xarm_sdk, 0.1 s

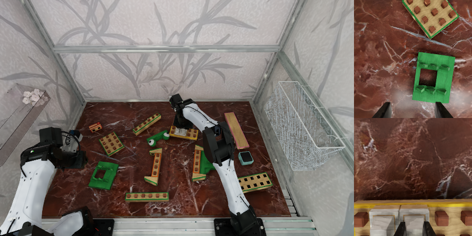R 492 -97 57, 29 -7 -95, -22 -97 0, 19. L 229 355 172, 42 1 -91, 0 -100 -1, 47. Camera -130 -57 876, 64 0 -77, 0 -100 -1
right.set_servo_cartesian([491.6, -97.0, 56.8, 179.9, -17.5, -12.9])
right.set_gripper_position(177)
left.set_servo_cartesian([229.3, 354.8, 172.0, -179.5, -24.6, -0.3])
left.set_gripper_position(425)

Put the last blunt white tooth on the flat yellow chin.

right.set_servo_cartesian([490.9, -97.0, 57.8, 180.3, -17.9, -13.0])
right.set_gripper_position(152)
left.set_servo_cartesian([229.5, 354.7, 171.9, -179.4, -24.6, -0.3])
left.set_gripper_position(426)
